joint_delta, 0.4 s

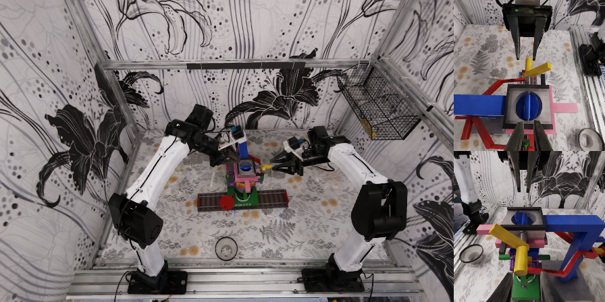R joints 5 101 84 -62 -75 -78, 331 -115 263, -4 97 -26, 100 3 -1, 31. L joints -23 102 110 -68 46 47, 318 26 317, 3 -78 -62, -100 -6 3, 12. Camera -129 58 897, 64 0 -77, -1 -100 -1

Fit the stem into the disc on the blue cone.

R524468459593508582501 L500500500500500500501
